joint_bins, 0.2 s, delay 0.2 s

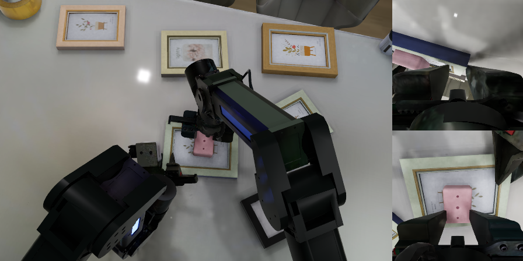R joints 20 154 110 -43 -2 27, 442 -60 32, 2 5 -100, 8 99 5, 35. L joints -41 156 54 68 -22 -35, 393 25 16, 82 -17 -55, 1 96 -29, 24. Camera 153 -13 846, 35 -3 -94, 2 -100 4

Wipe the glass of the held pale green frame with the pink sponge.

135 135 141 123 128 135 73 128 128 128 128 128 128 0
